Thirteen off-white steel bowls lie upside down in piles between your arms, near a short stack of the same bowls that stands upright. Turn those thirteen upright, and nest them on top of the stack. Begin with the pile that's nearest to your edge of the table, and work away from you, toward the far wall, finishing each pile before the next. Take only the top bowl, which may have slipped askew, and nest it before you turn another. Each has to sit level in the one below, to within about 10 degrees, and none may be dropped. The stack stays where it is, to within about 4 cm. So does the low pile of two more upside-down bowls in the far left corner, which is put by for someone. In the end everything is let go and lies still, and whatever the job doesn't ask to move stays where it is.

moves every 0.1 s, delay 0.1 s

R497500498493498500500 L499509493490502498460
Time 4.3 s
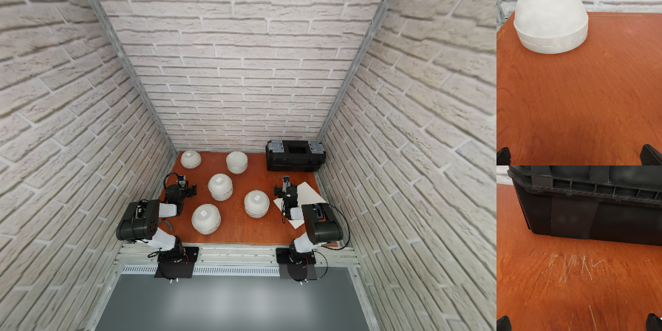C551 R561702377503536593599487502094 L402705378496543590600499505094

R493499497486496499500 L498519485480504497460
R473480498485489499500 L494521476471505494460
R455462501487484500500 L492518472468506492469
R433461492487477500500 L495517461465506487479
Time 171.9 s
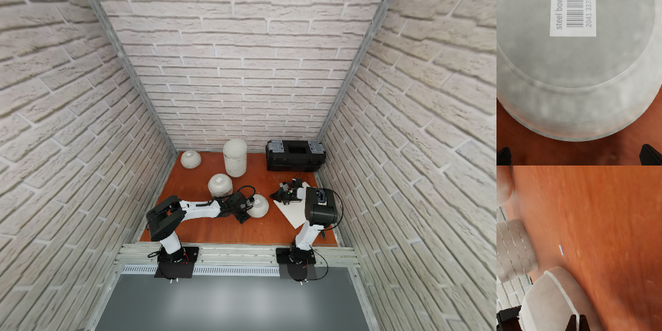C551 R537714361420553527547585476002 L500716337547584529552500414093

R492513490497501499500 L505512504
R493513489497501499500 L507508505
R494512488497501499500 L509502507
R494511487497500499500 L510499508501499498500
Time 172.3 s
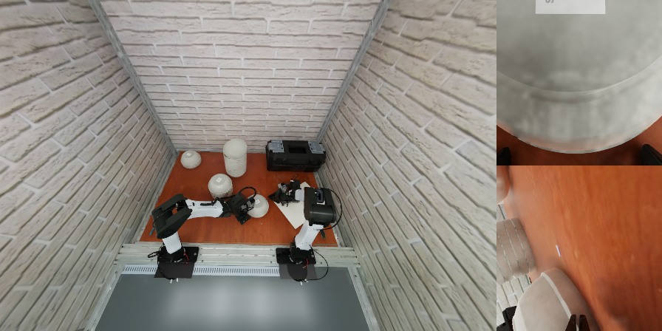C551 R534716360419553527547585475002 L501720338545585527552500414093

R496509489497500499500 L507500506
R498507492 L505499504
R499507493 L502500502
R499507492 L502500501
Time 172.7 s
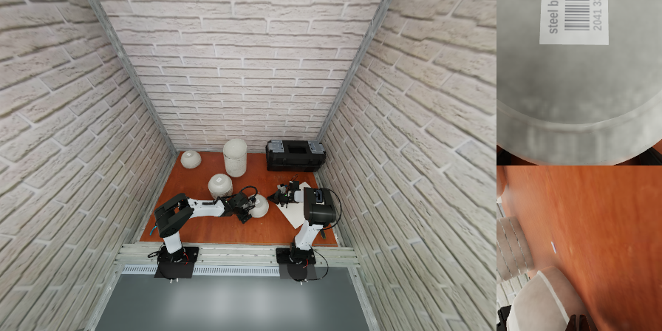C551 R534717359419553527547585474002 L502720339545585528552500415093

R499507492 L502500501
R499507492 L502500501
R499506493 L502500501
R499503496 L502500501
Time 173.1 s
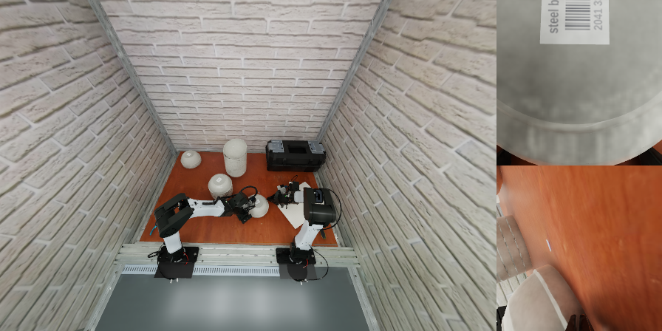C551 R533718357420554526547584473002 L502720339545585527552500415093

R500501498 L502500501
hold
hold
hold
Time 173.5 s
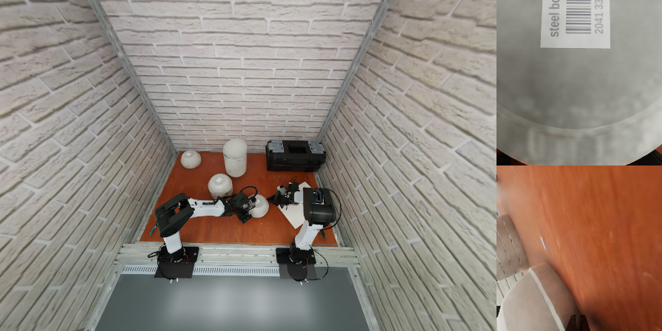C551 R533719357420554526548584473002 L503720339546584528552500415093

hold
R496499498500499500500 L508494503503501496500
R492499497500497500500 L516489505505502493500
R485498486496495504500 L526476512509501487500
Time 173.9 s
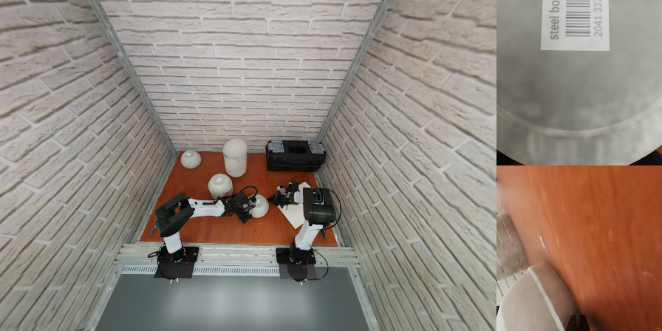C551 R533719357420554526548583473002 L503720339546584528552500415093

R479497475491492508500 L536463520513501481500
R474495463486491512500 L545444528517501475500
R468493454482489516500 L556425535521501468500
R469493454482489516500 L556425535521501469500
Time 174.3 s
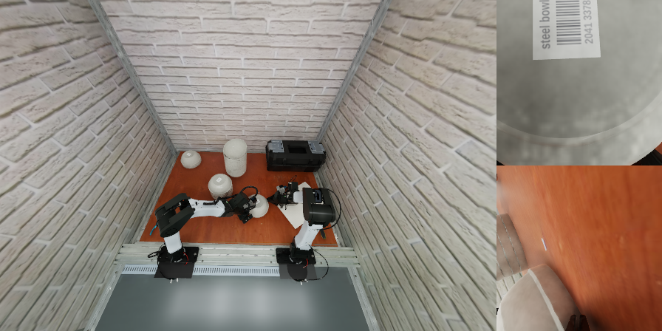C551 R533719357420555526549583475002 L504720339547584528552499414093

R469493455482489516500 L555426535521501469500
R469493455482489516500 L555426535521501469500
R469493455482489516500 L555426535521501469500
R469493455482489516500 L555426535521501469500
R470493455482489516500 L555426535521501469500
R469493455483489516500 L555426535521501469500
R469493455483489516500 L555426535521501469500
R471482451479492521500 L555418535524506467500
R473471447476495527500 L555411535526512465500
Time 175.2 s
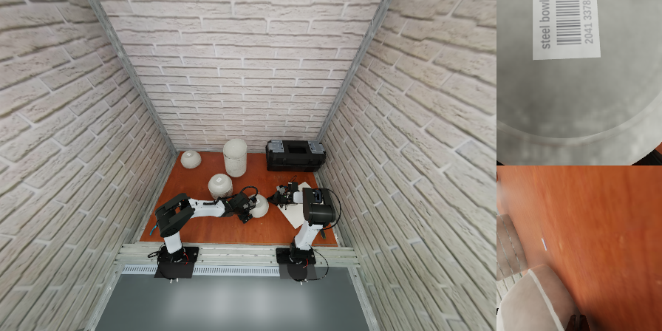C551 R533719357420554527548584474002 L504720339547584528552499414093

R475464444476497528500 L554402531530515460500
R475459444477497529500 L553393528534516455500
R473461449481494527500 L548396526533512455500
R474467454483492524500 L544399525530509458500
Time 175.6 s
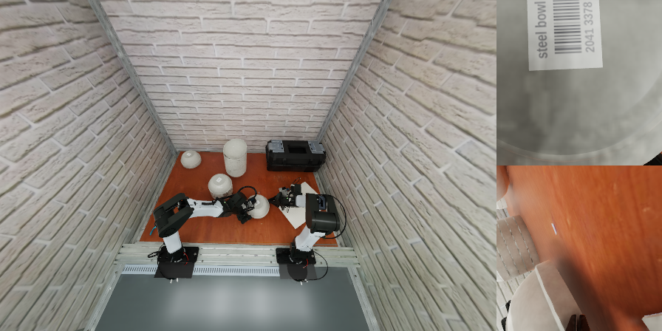C551 R534712353419549531540586468002 L504719338556579526542500409094

R475478459484491521500 L546401527528507461500
R477486461483491519500 L547403527526505463500
R477490462483491518500 L547405527524505464500
R477490463483491518500 L547406527524504465500
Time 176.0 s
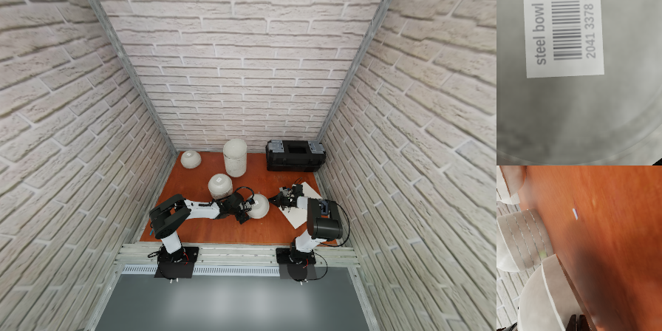C551 R533709352417547531537587468002 L504718338559576527539501408094

R477491463484491517500 L547405527523504465500
R477490463484491517500 L547405527524504465500
R477491463484491517500 L546405527523503465500
R477491463484491517500 L547405527523503465500
R479492461484492518522 L548397526527505460500
R482493458484493518522 L549387526531507455500
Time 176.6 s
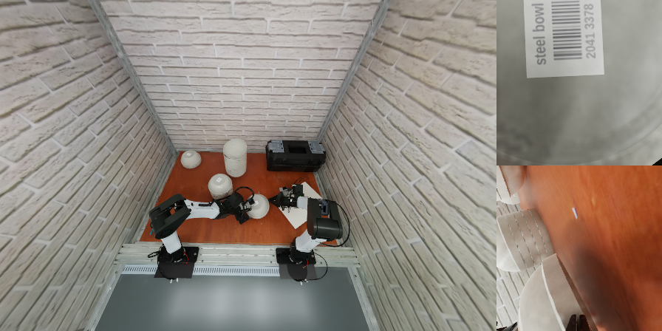C551 R533708351417546530537587468012 L504718337560576526538501408094

R482488457483495518512 L547379525534509450500
R481480459482496518500 L544371525537509447500
R476470462485495519500 L539370524538509446500
R474467463486495519500 L535370522539509445500
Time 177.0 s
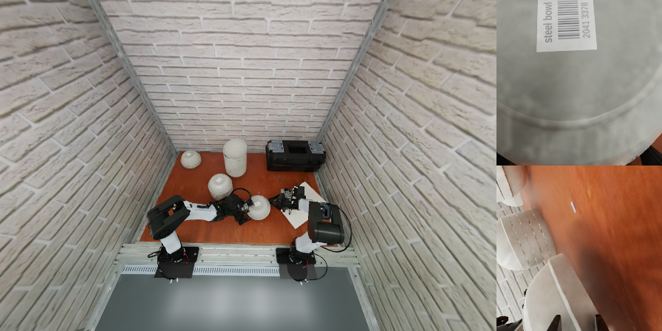C551 R534705350418545535534588467023 L505715337571565527534502406094

R472467462485494519500 L530373517539510445500
R470467463485494520500 L525375514539511444500
R470470467484496519500 L520372512539511443500
R471473470484498517500 L515371508539512443500
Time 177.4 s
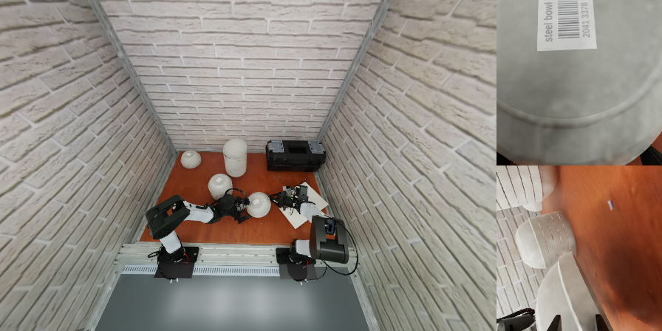C551 R533694350418539542528591470023 L505710338581551530532505405094

R468470472484499519500 L511369507539514443500
R467468474484499520500 L506367504538515443500
R464469476485499522500 L504359505539517443500
R465473479485499522500 L502350507540518442500
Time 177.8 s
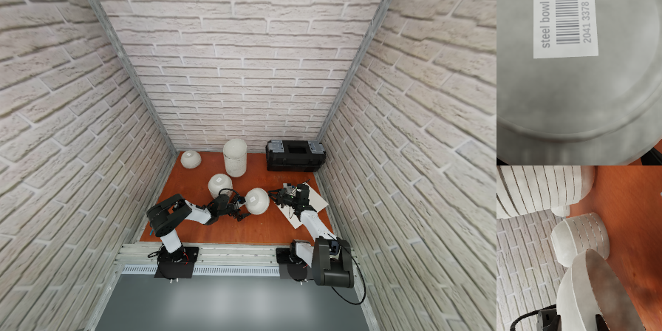C551 R529678350418526551514596474023 L504704341588535531531507405094

R466480484486500521500 L498348507539519444500
R468487489485501519500 L494347507538519447500
R468492498485502518500 L490344507537519450500
R469500507483503516500 L487344506536519453500
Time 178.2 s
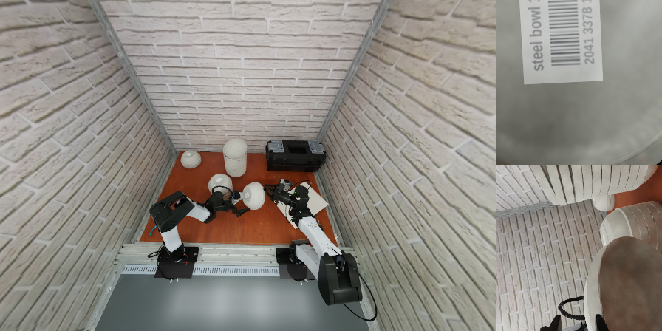C551 R520660350418503557493598484023 L502693345596514525525503403094

R469506512483504514500 L488345506535517458500
R468514514482504512500 L488350504534515462500
R464527513481502509500 L488360503532512467500
R462540514479500505500 L487366502531511471500
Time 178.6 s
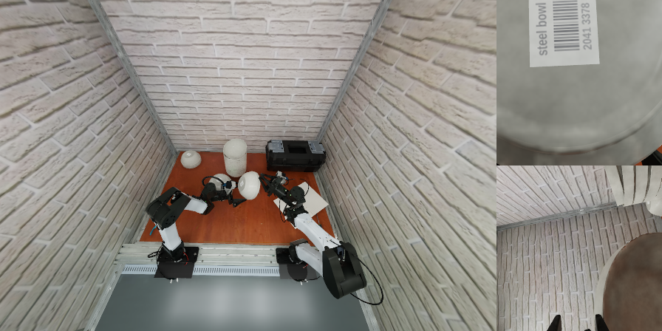C551 R515641355427477564468595498023 L499676353599496516516499401094

R460558512475496498500 L488375502532507474500
R457574509471491492500 L488382501533503476500
R462586505469489487500 L492394494532501478500
R466596503467488483500 L494403489531500479500
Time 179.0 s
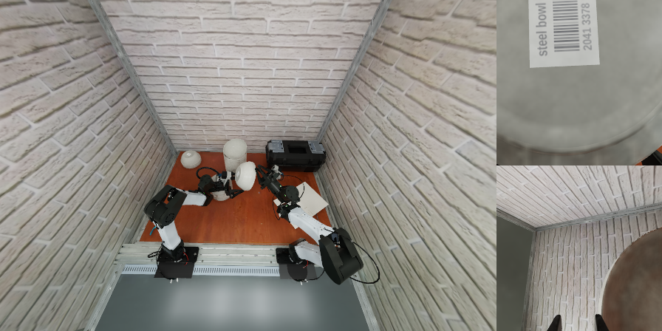C551 R511630358435460565454588507023 L496666358599489511511500401094

R469602502466487481500 L496409485530499480500
R469603502465487480500 L496411485531499480500
R469604502465487479500 L496411485532499480500
R469604502465487479500 L496411485532499480500
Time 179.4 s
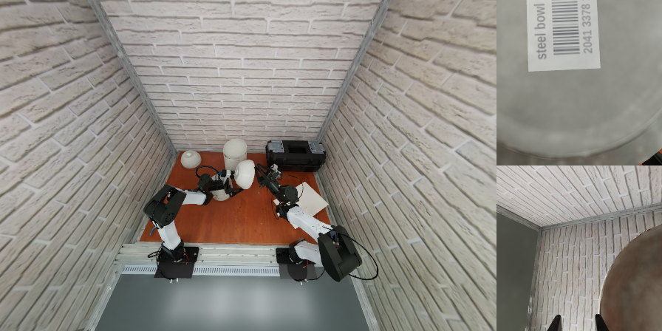C551 R511630358436459565452588508023 L496665358599489510510498401094

R469604502465487479500 L496411485533498480500
R469604502465487479500 L496411485533498480500
R467607497463484472500 L496403484534497477500
R465611492460481464500 L495395483534497474500
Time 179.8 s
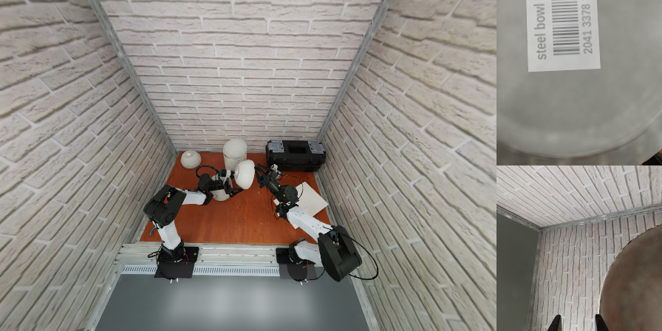C551 R511630358436460565453588507023 L496665358599488510510497401094

R466601492461482461500 L496391482534496473500
R467594492463482461500 L496389482533496472500
R469587494465484460500 L496392483531495473500
R470578494467485460500 L495392483529495473500
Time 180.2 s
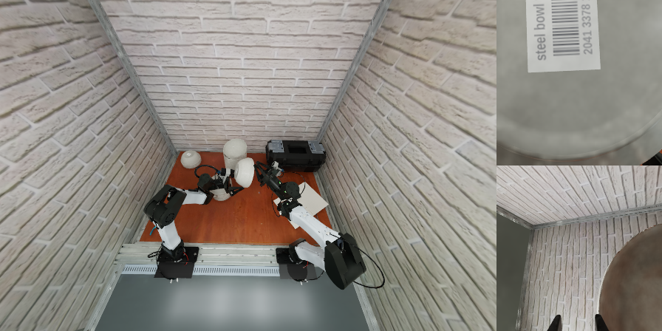C551 R509624358432466565462592508023 L497661359598484510510498400094

R471572495469487461500 L494395483528495473500
R473565496472488462500 L493397484527495474500
R473565499472490463500 L492401485526495475500
R474566502473491465500 L491406486525494476500
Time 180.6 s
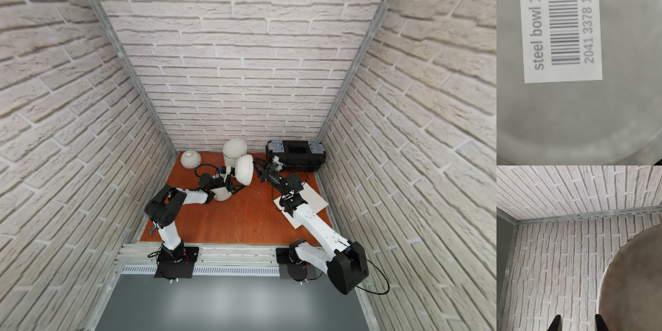C551 R507617357428477565476597508023 L499655359597478510510498400094

R478566505475494467500 L491414486522495478500
R482564509478497470500 L492422487519495480500
R484557508480498472500 L493427488518495481500
R486548506483499474500 L494430489517495482500
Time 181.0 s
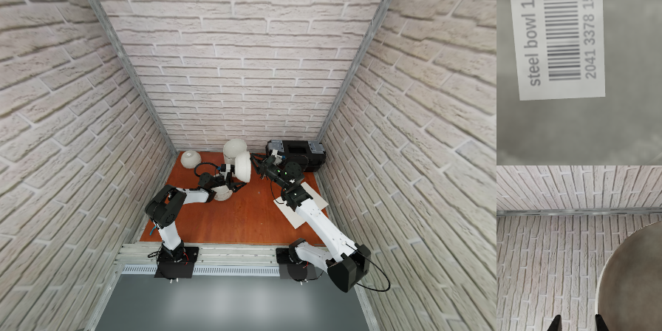C551 R503612358424489564491599507023 L500651359596474511511498401094

R487540504486499476500 L494435490516496483500
R488533504489500478500 L494439491515496484500
R489527503491500480500 L495445492513496485500
R489523503492501481500 L496450493512496486500
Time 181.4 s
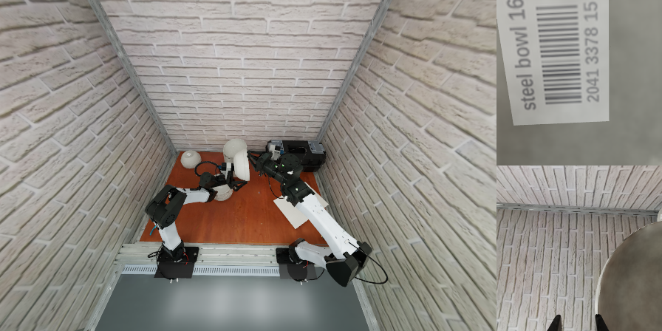C551 R499609357423498564503600508023 L501648360595472511511497401094

R491519503494501482500 L496455494511497488500
R492514503496501483500 L497459496510497489500
R493510503498502485500 L497465498508497490500
R493505502499502486500 L498470498507497491500
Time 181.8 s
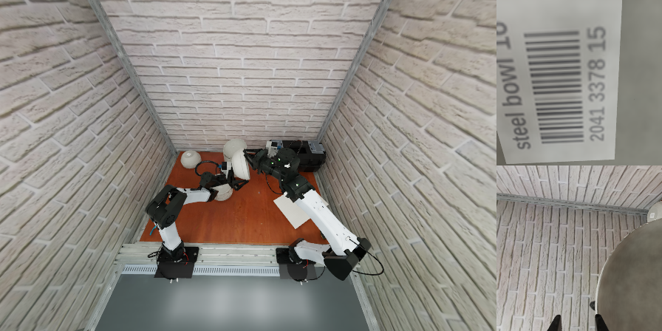C551 R495607356422505563513599508023 L502645359595470511510497401094

R494501502500502488500 L498475499506497493500
R495495503502502490500 L498479499505497494500
R495493502502502492500 L499481498505498495500
R495490501503501494500 L500483498504498495500
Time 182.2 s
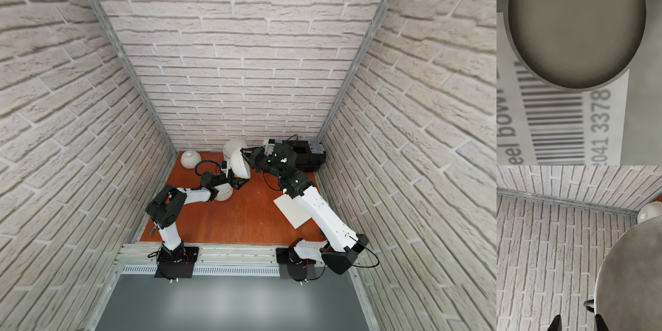C551 R493606356423512562522597508023 L502644360594468512511497401094

R497487501503501497500 L500484497504499495500
R498485501504501498500 L499485497504499496500
R500485501504501499500 L499486498504498496500
R501486501504501500500 L499486498504498496500
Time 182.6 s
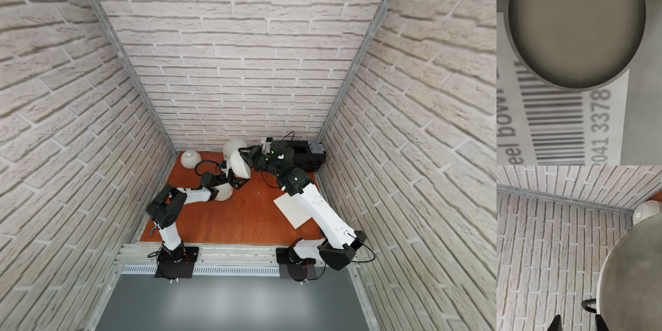C551 R491605356423515562525597508023 L502643360594467512511497401094

R502488501504501500500 L499486498504498496500
R502488501504502501500 L499487498504499497500
R502488501504502501500 L498489498504499498500
R502489502504502501500 L498490498504499498500
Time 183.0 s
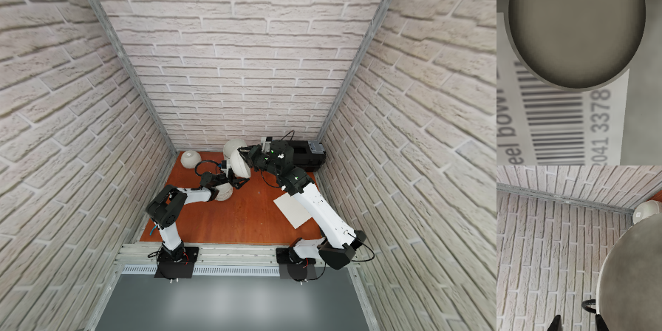C551 R491604356423515562525597508023 L503642360593466512512498401094

R502490502504501500500 L498492498503499498500
R501493502503501500500 L499494498
R501496502 L499497498
R500498501 L500498499
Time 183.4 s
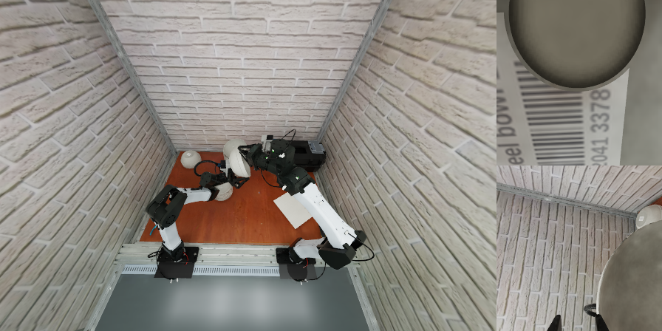C551 R491602356423513563525596511023 L502640360592463512513500401094

L500499499
hold
hold
hold
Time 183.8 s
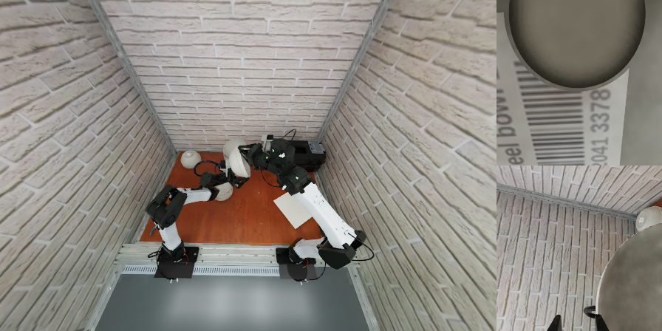C551 R492602356424513563525596511023 L502640359592463512513500401094

hold
hold
hold
hold
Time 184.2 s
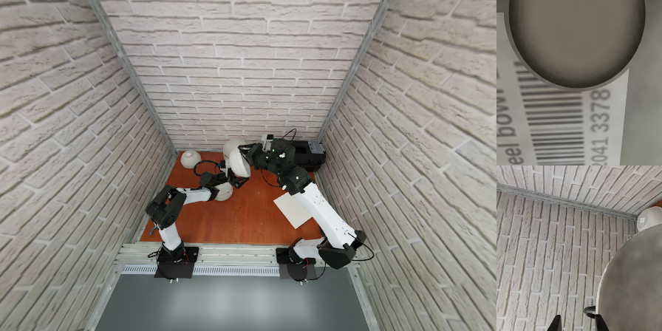C551 R492601356424512563525596511023 L502640359592463512513500401094

hold
R503504499500499498500
R505507497500497495500
R506512498500498493500
R505517499499498491500
R500517503499500492500
